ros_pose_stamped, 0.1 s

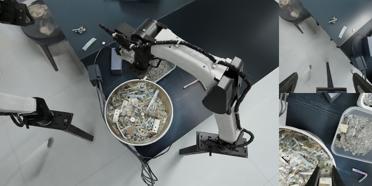R 205 -3 163, 4 7 -100, 88 -48 0, 20. L 272 432 319, 46 0 -89, -1 -100 -1, 94. Camera -118 -46 770, 37 5 -93, 14 -99 0
right_pose: {position: {x: 0.2048, y: -0.0030, z: 0.1627}, orientation: {x: -0.858, y: -0.512, z: -0.036, w: 0.021}}
right_gripper: {position: 0.0197}
left_pose: {position: {x: 0.2719, y: 0.4319, z: 0.3188}, orientation: {x: -0.971, y: 0.004, z: -0.239, w: 0.002}}
left_gripper: {position: 0.0940}

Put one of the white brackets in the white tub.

right_pose: {position: {x: 0.2816, y: 0.0043, z: 0.1593}, orientation: {x: -0.874, y: -0.476, z: -0.093, w: 0.036}}
right_gripper: {position: 0.0000}
left_pose: {position: {x: 0.2717, y: 0.4319, z: 0.3188}, orientation: {x: -0.971, y: 0.004, z: -0.239, w: 0.002}}
